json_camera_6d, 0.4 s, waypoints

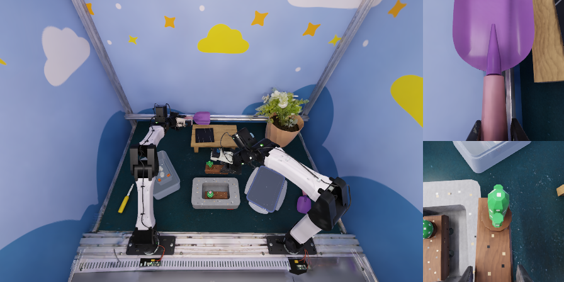R 50 119 784, -60 42 68, 9 -81 58, 35. L -165 -138 1058, 57 -28 77, -3 93 35, 23. Camera 880, 2 -63 -78
{"right": {"position": [0.050, 0.119, 0.784], "rotation": [-0.795, -0.409, -0.447, 0.094, -0.812, 0.576], "gripper": 0.035}, "left": {"position": [-0.165, -0.138, 1.058], "rotation": [0.820, 0.224, -0.527, -0.027, 0.934, 0.355], "gripper": 0.023}}

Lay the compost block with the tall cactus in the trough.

{"right": {"position": [0.044, 0.157, 0.771], "rotation": [-0.811, -0.368, -0.455, -0.006, -0.772, 0.636], "gripper": 0.030}, "left": {"position": [-0.165, -0.138, 1.058], "rotation": [0.820, 0.224, -0.527, -0.029, 0.935, 0.353], "gripper": 0.012}}
